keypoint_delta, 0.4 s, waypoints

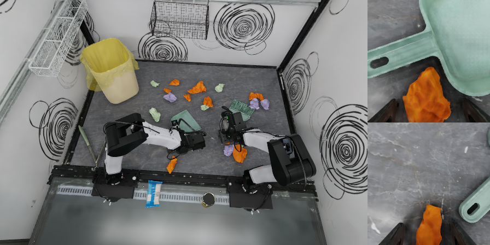R 221 931 441, -14 89 44, 96 1 29, 54. L -24 930 395, -11 86 50, 97 -1 24, 75. Camera 945, 1 88 48, 100 -1 0

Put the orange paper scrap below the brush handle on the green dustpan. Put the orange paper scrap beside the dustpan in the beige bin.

R502499494555506507453505476 L497500500437503479562501510
